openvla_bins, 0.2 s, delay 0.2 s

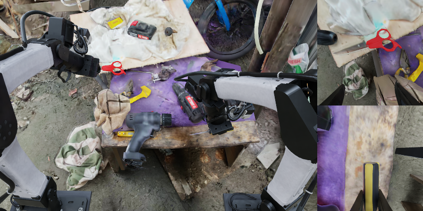R 205 80 776, 31 52 79, 20 78 -59, 19. L -248 -132 808, 15 2 99, 97 18 -15, 73. Camera 730, 0 -56 -83

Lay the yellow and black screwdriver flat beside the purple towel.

128 131 133 128 128 127 0 105 118 145 133 125 128 205
